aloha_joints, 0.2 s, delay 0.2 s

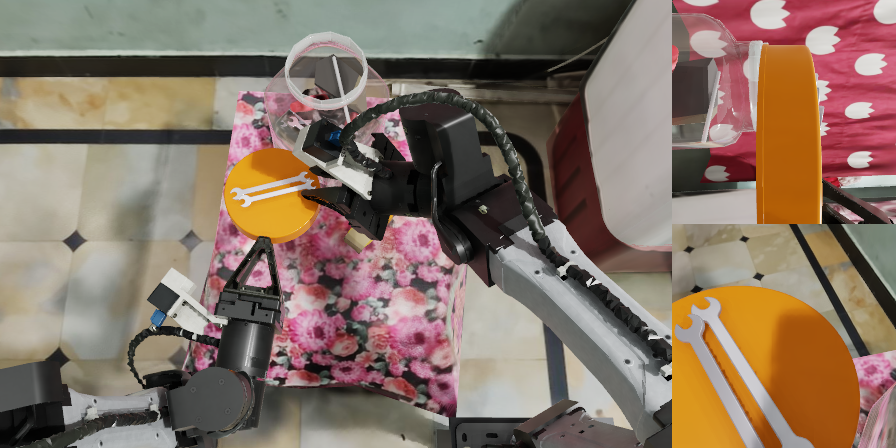R joints 29 82 54 -11 -36 -27, 294 -6 279, 26 82 -51, 95 -30 2, 28. L joints -75 92 13 81 -66 -86, 222 54 256, 99 -14 2, -2 -2 100, 19. Camera 32 -37 919, 32 1 -95, 0 -100 -1
[-1.305, 1.599, 0.234, 1.415, -1.161, -1.506, 0.21, 0.497, 1.433, 0.942, -0.199, -0.630, -0.472, 0.30]

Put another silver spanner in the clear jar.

[-1.305, 1.600, 0.232, 1.413, -1.162, -1.506, 0.00, 0.500, 1.440, 0.943, -0.206, -0.627, -0.469, 0.31]
